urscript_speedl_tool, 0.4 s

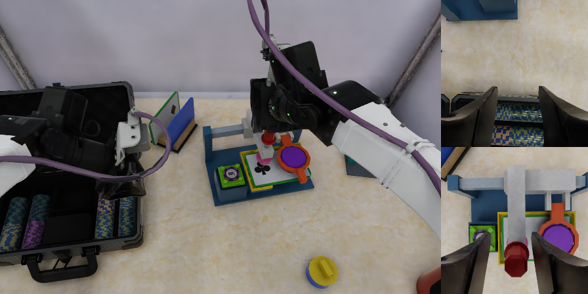R 104 484 443, -18 67 73, 98 5 19, 44. L -152 537 324, 76 63 17, 21 1 -98, 46. Camera 719, 1 79 61, 100 -2 0

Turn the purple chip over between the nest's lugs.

speedl(in_tool([0.002, -0.001, -0.003, 0.00, -0.01, 0.00]), a=5) # right
rq_move(73) # right
speedl(in_tool([0.000, 0.000, 0.000, 0.00, 0.00, 0.00]), a=5) # left
rq_move(124) # left
